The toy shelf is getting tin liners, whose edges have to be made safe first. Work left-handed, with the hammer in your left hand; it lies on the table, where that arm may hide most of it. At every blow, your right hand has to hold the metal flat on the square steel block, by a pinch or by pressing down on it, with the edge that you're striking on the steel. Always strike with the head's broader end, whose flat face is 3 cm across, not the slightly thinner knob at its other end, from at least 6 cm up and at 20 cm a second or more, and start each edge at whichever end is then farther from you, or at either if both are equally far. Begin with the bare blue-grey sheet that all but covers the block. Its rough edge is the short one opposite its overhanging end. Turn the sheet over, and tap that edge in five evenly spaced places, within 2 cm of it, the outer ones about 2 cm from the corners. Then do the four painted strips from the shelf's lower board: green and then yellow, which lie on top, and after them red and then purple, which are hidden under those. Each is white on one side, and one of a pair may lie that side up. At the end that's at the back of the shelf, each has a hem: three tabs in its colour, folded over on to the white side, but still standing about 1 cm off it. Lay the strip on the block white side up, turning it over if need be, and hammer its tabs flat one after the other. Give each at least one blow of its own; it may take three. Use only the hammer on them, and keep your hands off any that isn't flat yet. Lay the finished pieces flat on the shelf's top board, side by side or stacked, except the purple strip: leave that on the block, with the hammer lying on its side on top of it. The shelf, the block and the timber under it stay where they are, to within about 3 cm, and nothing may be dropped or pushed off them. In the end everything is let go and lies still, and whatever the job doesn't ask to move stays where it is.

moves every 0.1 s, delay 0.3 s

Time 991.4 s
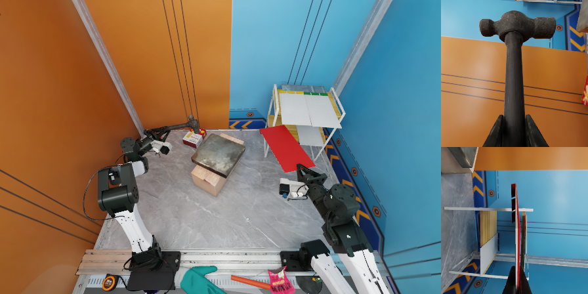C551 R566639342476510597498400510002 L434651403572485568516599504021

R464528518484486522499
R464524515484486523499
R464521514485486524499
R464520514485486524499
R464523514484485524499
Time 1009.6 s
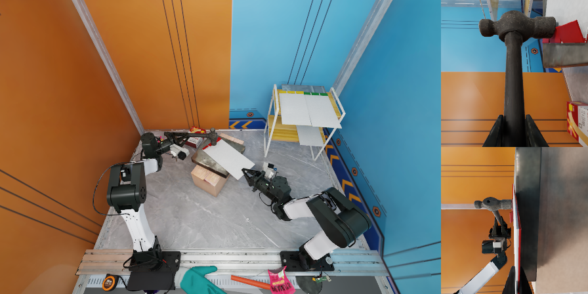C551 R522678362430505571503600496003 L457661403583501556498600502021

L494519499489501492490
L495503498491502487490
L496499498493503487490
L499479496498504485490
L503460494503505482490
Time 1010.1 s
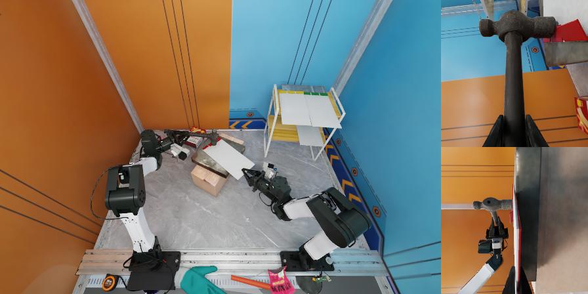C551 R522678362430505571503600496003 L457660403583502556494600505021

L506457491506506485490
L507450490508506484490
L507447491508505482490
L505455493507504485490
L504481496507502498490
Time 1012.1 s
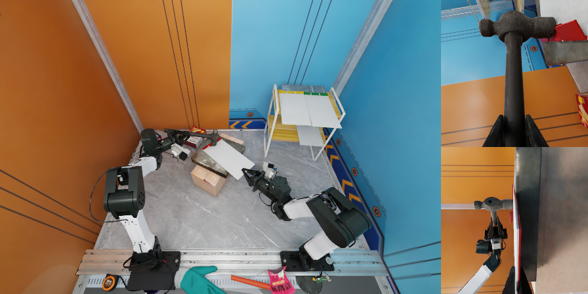C551 R522678362430505571503600496003 L458660402582504557490599507021

L500477490504508492490
L504478488505509493490
L504482488504509494490
L504485489503508495490
L501487492502506495490
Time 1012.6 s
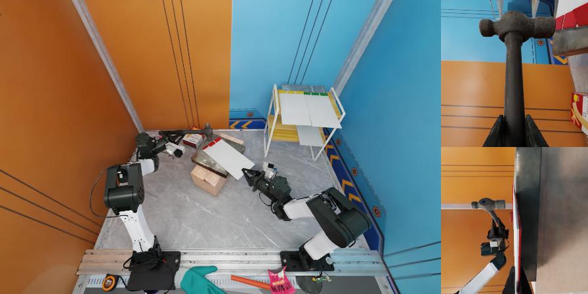C551 R522678362430505571503600496003 L451658404579495561506600500021

L498489494502505495490
L496490495501504495490
L497493497501503496490
L498494498501503498490
L500496499
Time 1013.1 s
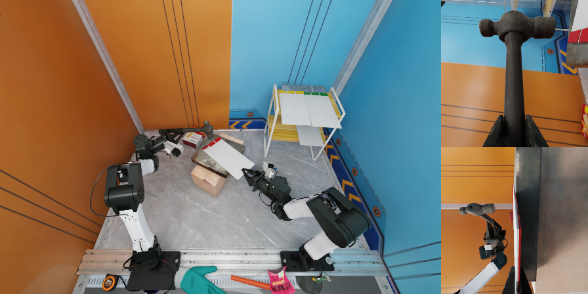C551 R522678362430505571503600496003 L451653402582488556514599501021

hold
hold
L499500503
L499500503
L498498503
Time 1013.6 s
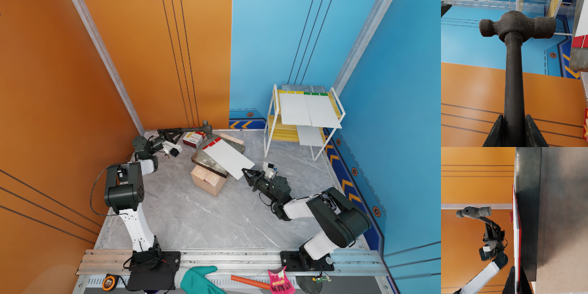C551 R522678362430505571503600496003 L451651400583486554516599501021

L498495502
L499494501
L500496500
hold
hold
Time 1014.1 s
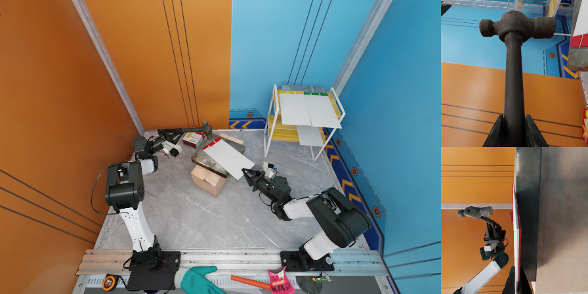C551 R522678362430505571503600496003 L450652401583486554516599501021

hold
R500500500501500500498 L498497495497499494490
R500500500501500499498 L496495489494498489490
L494494485491497484490
L491495483488495481490
L489490483488494479490
L487482483490492478490
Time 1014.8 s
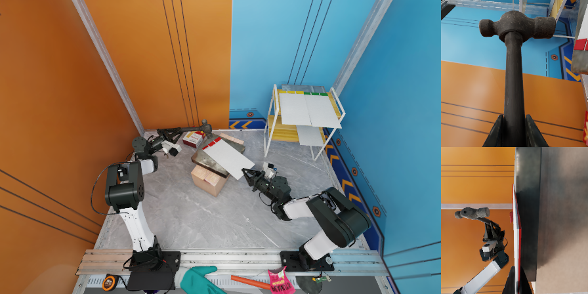C551 R522678362430505571503600496003 L450651400583483553521598498021

L488492488496491492490
L490503490504491506490
L493517493508493519490
L496533495506494525490
L499546495502496529490
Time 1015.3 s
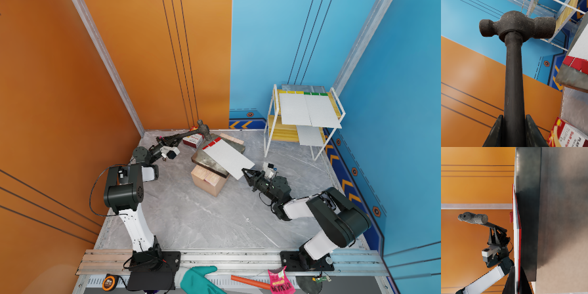C551 R522678362430505571503600496003 L448656395578481559537591480021

L501554493501498531490
L503556491500500532490
L503556489501501532490
L503543490499502519490
L500536491493502505490
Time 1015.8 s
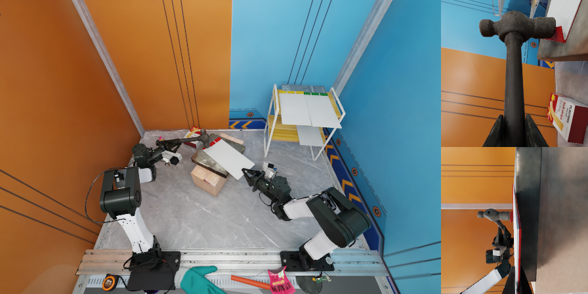C551 R522678362430505571503600496003 L446665396576498564513599488021

L498538493489502498490
L498523493489502492490
L499507492491503486490
L500503491494503487490
L503483490499505484490
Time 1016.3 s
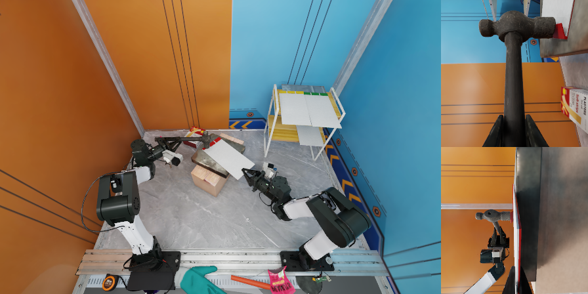C551 R522678362430505571503600496003 L448661395577501564500600499021

L506466488503506482490
L508466487505507485490
L508460487507506484490
L507457489507505482490
L506465492506503485490
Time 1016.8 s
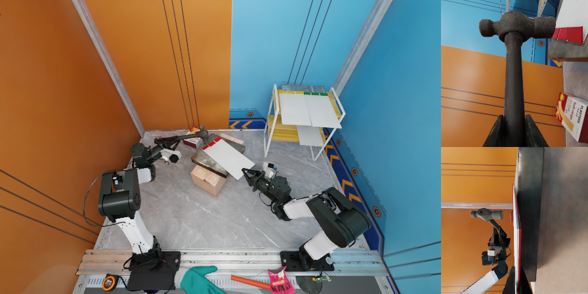C551 R522677362430505571504600497003 L446658395575491566519598491021

L504490495505501498490
L503514498504499511490
L501536501502498520490
L502549500500498526490
L502555498499498529490
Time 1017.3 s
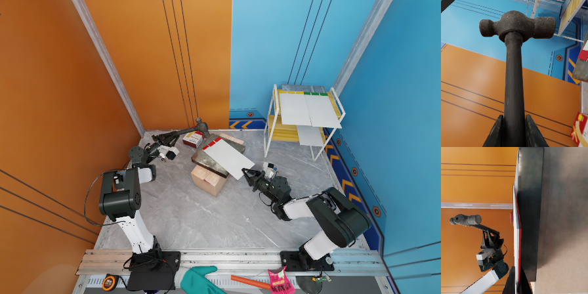C551 R522677362430505571504600497003 L447648392576478561531595495021

L501556495499499531490
L502554490500500532490
L503552488501502533490
L502541489499502520490
L499533491494502505490
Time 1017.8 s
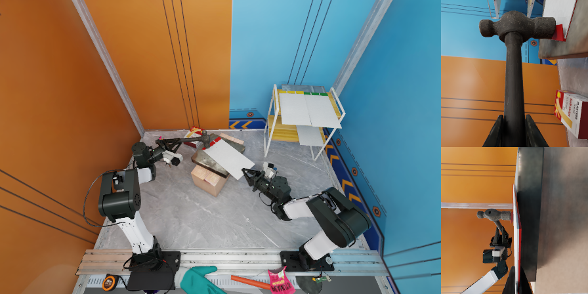C551 R522677362430505571503600497003 L447663395576499564504600496021

L496536493490501498490
L497521492490502491490
L498505492493503485490
L499501491495504487490
L502481490500505484490
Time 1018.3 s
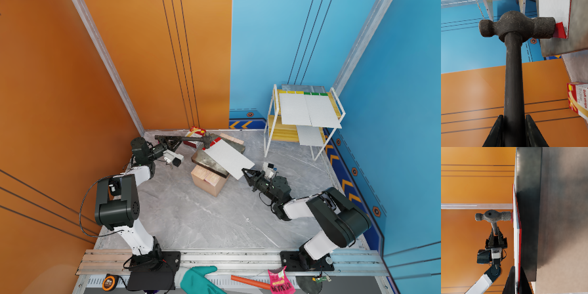C551 R522678362430505571503600496003 L449659393577503564491599506021

L506463488505506482490
L509464486507507485490
L510460485508507484490
L509458487508506483490
L507467490506505485490
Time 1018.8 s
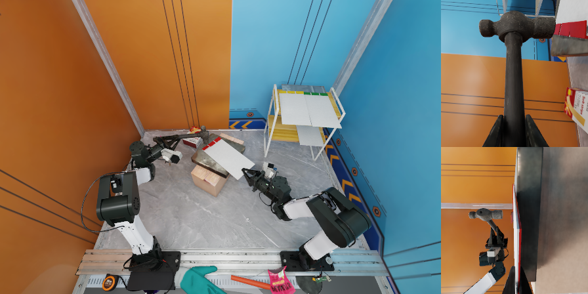C551 R522677362430505571503600497003 L446655395574492567510599500021

L506492493505503499490
L504517497503500511490
L502537500501499521490
L503550500499499527490
L503555497498499530490
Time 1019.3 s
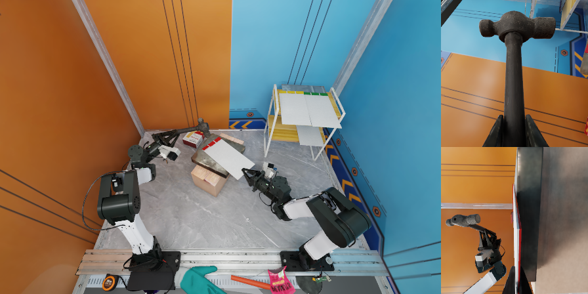C551 R522677362430505571503600497003 L448645391576479562523597505021

L502554493499499531490
L503551490497501529490
L504549488495502527490
L501543491495502517490
L497538492494502506490
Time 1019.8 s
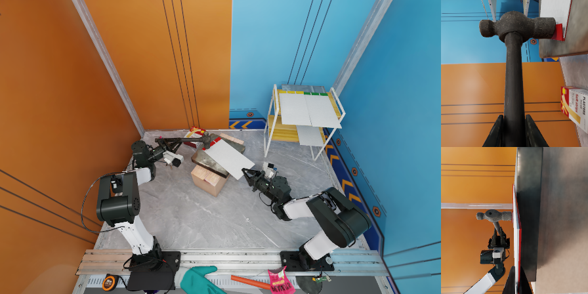C551 R522677362430505571503600496003 L449661393576501565496600503021

L495530493491502496490
L494519494491502489490
L490510493491503484490
L488500492494503483490
L490490490498505485490
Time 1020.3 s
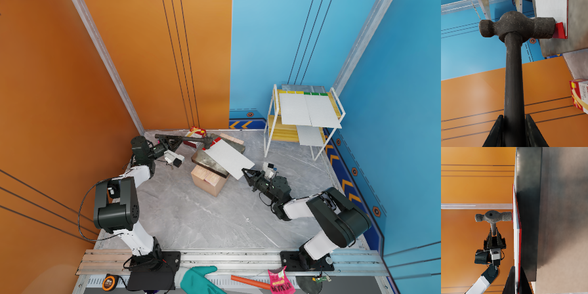C551 R522678362430505571503600496003 L450658393577505564485598510021

L498486488502506490490
L504483485504509492490
L506487485503510493490
L505491485502509493490
L503494487501508494490
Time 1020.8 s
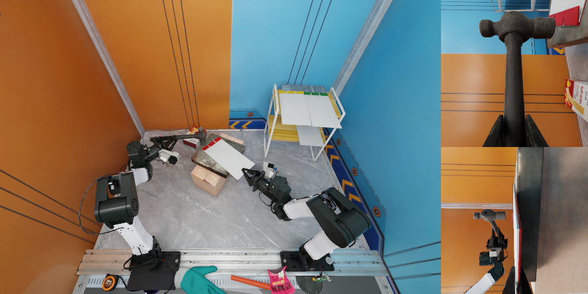C551 R522677362430505571504600497003 L443657394573496569504600502021

L501495489501506495490
L500496491501505495490
L499497492500504495490
L499500494500504496490
L500502495499503498490
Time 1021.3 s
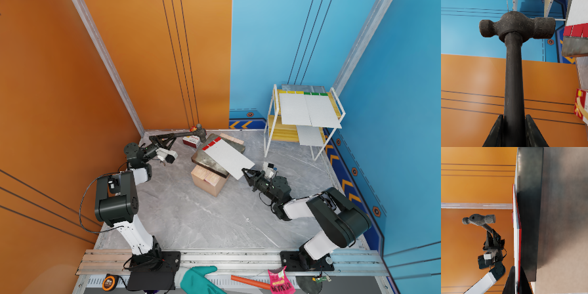C551 R522677362430505571504600497003 L443651392576488564512599504021

L501504496
L501505497
L501505498
L500505498
L500505499
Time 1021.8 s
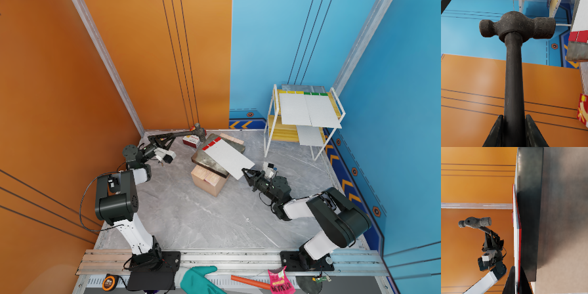C551 R522677362430505571504600497003 L443650391577485562516599504021

L500505499
L500506500
L499506500
L499506500
L499504500
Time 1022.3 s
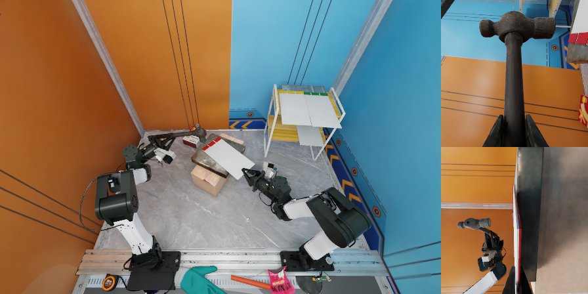C551 R522677362430505571504600497003 L443649390578485561516599505021

L500502500
hold
hold
L513483502502500493490
L526466504504501486490
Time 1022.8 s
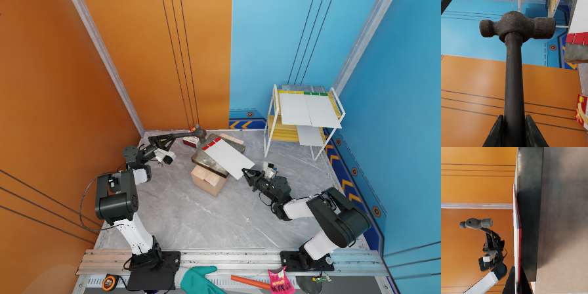C551 R522677362430505571504600497003 L443651390577485561516599503021

L523482504504500495490
L517503504504499507490
L503524504504497519490
L496537504502495525490
L497543501501497529490
L500542496502499532490
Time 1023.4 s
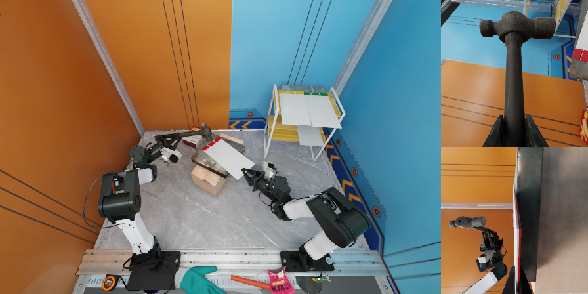C551 R522677362430505571504600497003 L450650391579483559519598503021

L504539493500501530490
L504542491496502528490
L500539494495502516490
L497533496495502507490
L495525496493502497490
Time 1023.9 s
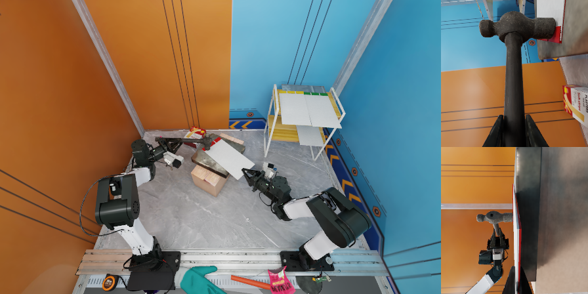C551 R522678362430505571503600496003 L450660392577504563490599506021

L495514497492502490490
L489503496492503484490
L484489495494504480490
L482473493499505479490
L484456490504506478490
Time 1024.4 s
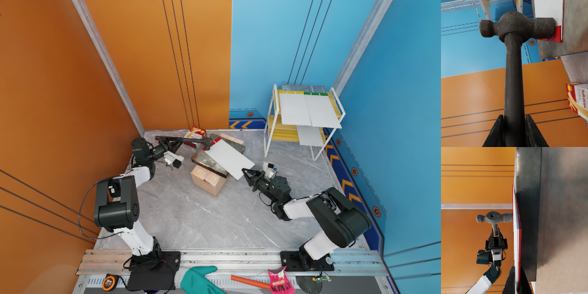C551 R522678362430505571503600496003 L450660392577504563489599506021

L497455486508509485490
L507462484509510493490
L512474485508510499490
L510484490506508501490
L509487493505506502490
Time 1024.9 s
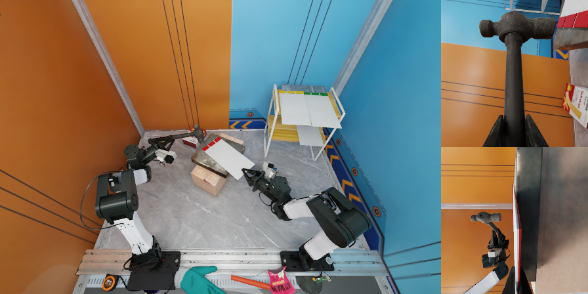C551 R522678362430505571503600496003 L440656394573490568516599498021

L507489495505504502490
L505490497504503501490
L503491499503501501490
L502493501
L500495502
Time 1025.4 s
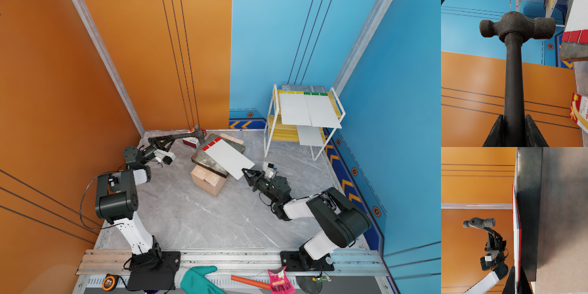C551 R522677362430505571503600496003 L442653391577486562517599501021

L499496502
L499498502
L499498501
L499499501
L499499501
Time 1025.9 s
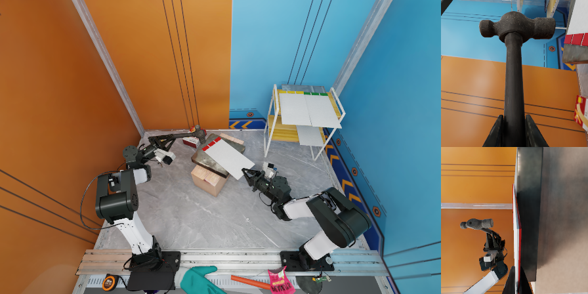C551 R522677362430505571504600497003 L443651390578486560516599503021

L499499501
L499498501
L499497501
L499497500
L499496500
L499496500
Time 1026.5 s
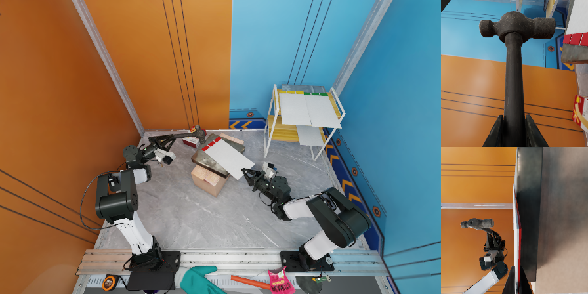C551 R522677362430505571504600497003 L443652391578486561516599501021

L500497499
hold
hold
hold
hold
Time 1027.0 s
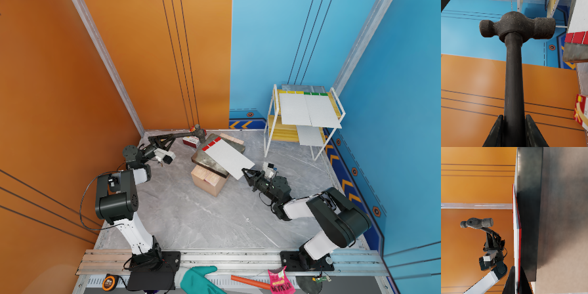C551 R522677362430505571504600497003 L442651391578486561516599502021

hold
L492500511500498500490
L483499523500495500490
L476499534500492500490
L471506541498490499490
R503485498503500503498 L473519534494491497490
R505470497505500505499 L479527525491493497490
R505465496506500506499 L486526515492496497490
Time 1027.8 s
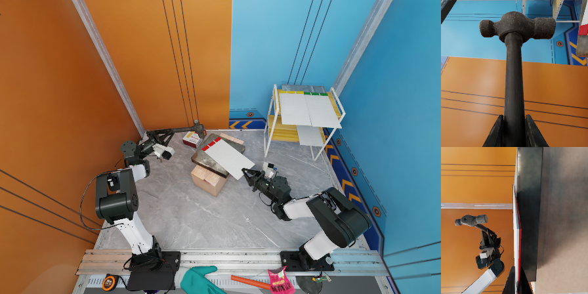C551 R522677362430505571504600497003 L441645395577483561514599510021

R505453499507501507498 L492520509494498498490
R505441501509501508498 L495516507497499499490
R506428504511502510498 L495516507497500499490
R507417508513502511498 L495514506
R505423509514502512499 L496508504
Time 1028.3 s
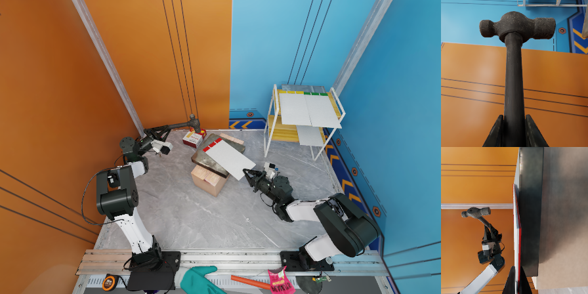C551 R523676360430508571505600494003 L436647401572484567515599507021

R506415509516502513499 L497499500
R505418508518503514499 L499494498
R505420508518503515499 L501493498
R504423507520503515499 L502495498
R504424507520503516499 L502495497
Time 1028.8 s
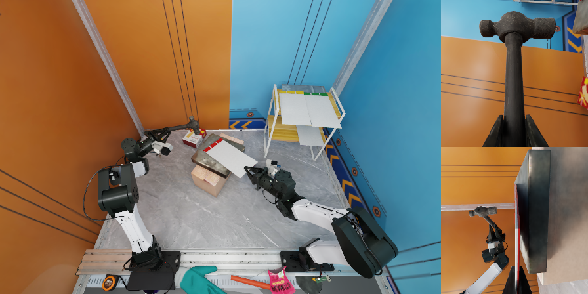C551 R524671361430514570509599489003 L435652403572486568516599503021

R504424507520503516499 L502496497
R504424507520503516499 L502497498
R504426506520503516499 L502498498
R504415506522502515499 L502498498
R501421503522501514499 L502498498
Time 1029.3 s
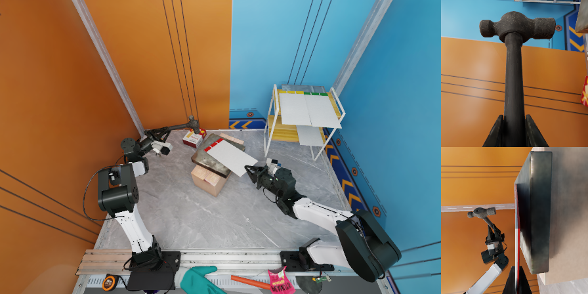C551 R524669361431516571509599487003 L434651403572486568516599504021

R500432500521500511499 L502499498
R502437499518500509499 L502499498
R503435501516500508499 L501499498
R505422503516501509499 L502499498
R503428501517500509499 L501499498
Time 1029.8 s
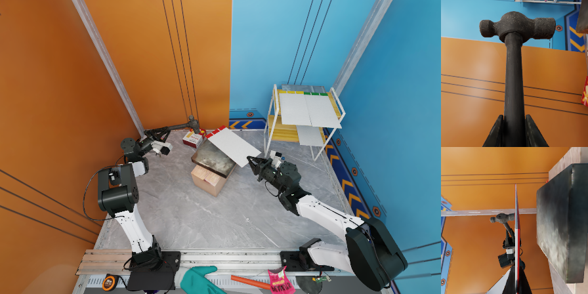C551 R526656364433506574501600493003 L434651403572485568516599504021

R501442497517500508499
R503447498515500507499
R506442501513502506499
R509426503515503507499
R508427500518502508499
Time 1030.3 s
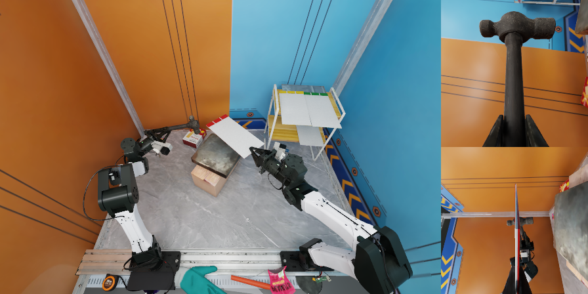C551 R527643366435502576498600496003 L435651402572485568516599504021

R516431501518504507499
R523439503516507506499
R530440506514510505499
R522445503515507505499
R525449502516508505499
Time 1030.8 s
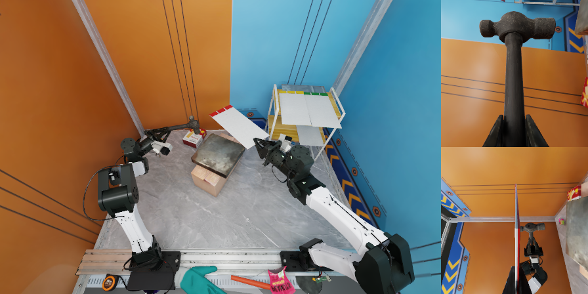C551 R532631369439500579497600498003 L435651402572486568516599504021

R529454502516510505499
R537459505515513504499
R542459506516514504499
R542458506517514503499
R542458505518514502499
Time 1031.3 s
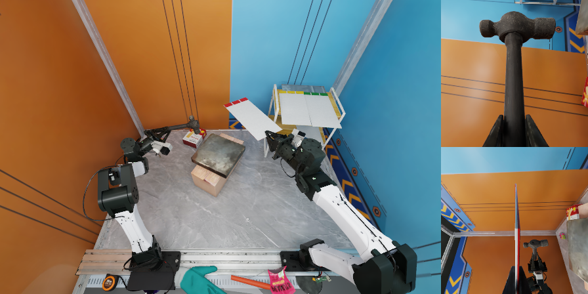C551 R543626373451502587497600497003 L435651402572485568516599504021

R540459505518514502499
R540459505518514501499
R540460505518514500499
R540460506518514499499
R540461506517514499499
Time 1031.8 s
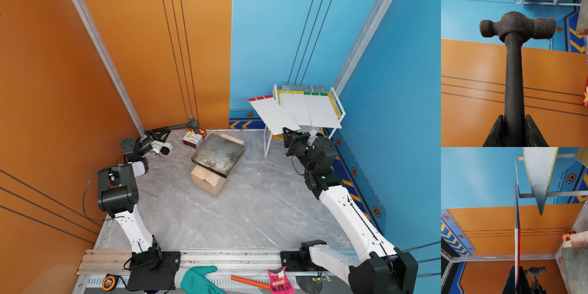C551 R562626377470503595497600496003 L435650402572485568516599504021

R539461508517514498499
R539462510517514497499
R539463511517514496499
R540464511516514496499
R540462511517514495499
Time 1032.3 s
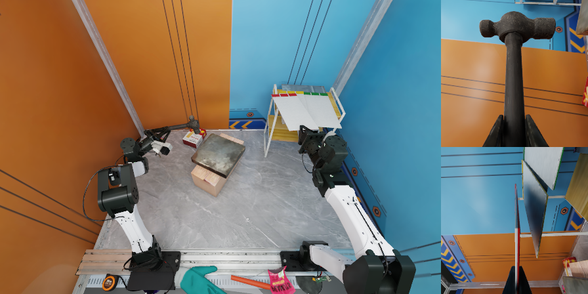C551 R579626380491503600497600496003 L435650402572485568516599504021

R538466512516512495499
R535472512515509495499
R522471509516505495499
R514475509515501495499
R508482509513498495499
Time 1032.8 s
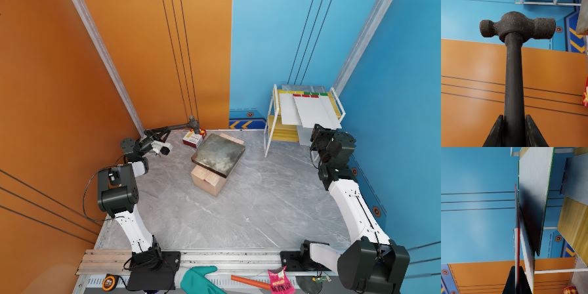C551 R596629384510507599497600493003 L435650402572485568516599504021

R507487510511497495499
R506491509510496495499
R503494508509496496499
R502496508508496496499
R501499508508497496499
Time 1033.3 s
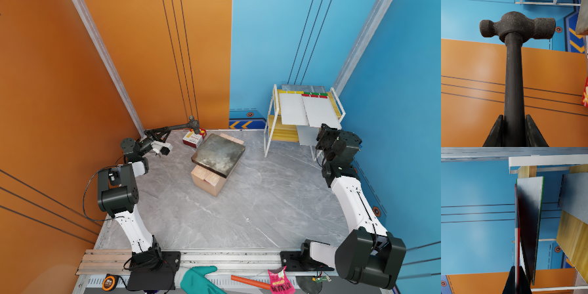C551 R604630386514506599497600494003 L435651402572485568516599504021

R500500507507497496499
R501502506507498496499
R501504505506498496499
R502506505505498496499
R501506506505498496499
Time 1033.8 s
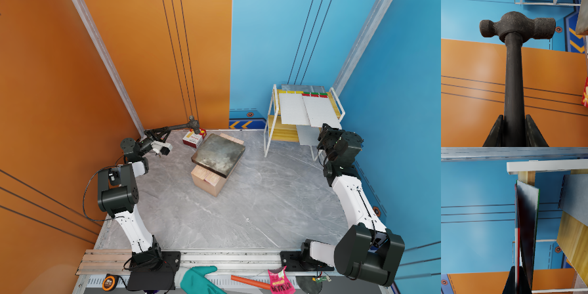C551 R605631387512505599497600495003 L435651402572485568516599504021

R501505506505498496499
R500505506504499496499
R500504506504499496499
R500504505504499496499
R500504505504499496499
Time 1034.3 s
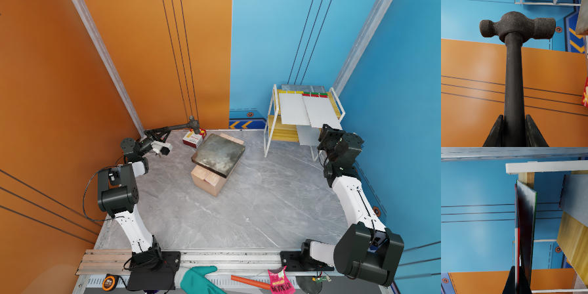C551 R606632387512504599497600496003 L435651402572485568516599504021

R500503505504499497499
R500501504503499497499
R499499502502499498499
hold
R499497500
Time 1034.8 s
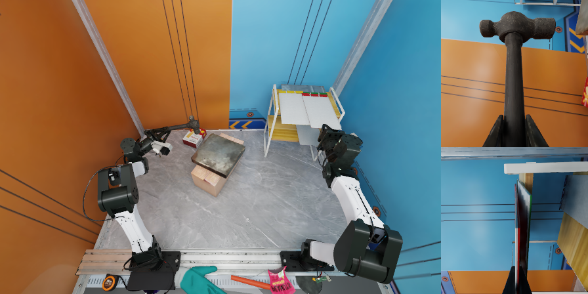C551 R606633388511502599499600498003 L435651402572485568516599504021

R499497500
R499497500
R500497500
R500497500
R500497500
R500497500
R500497500501500500540
R500497500501500500540
R500502500499500501540
R500515502494500502540
